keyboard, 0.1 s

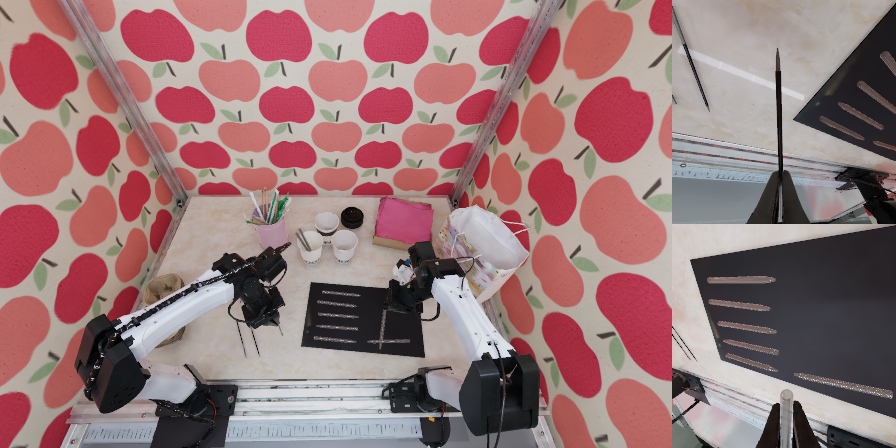R 156 769 321, -45 89 4, 88 45 -13, 7. L -151 766 277, 26 96 -12, 85 -17 50, 2. Camera 890, 1 78 63, 100 -1 0

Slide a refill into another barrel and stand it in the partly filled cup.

R> a13 r2 w2 i4 q9 j1 x7 L> d9 r13 s1 k2 l3 x2
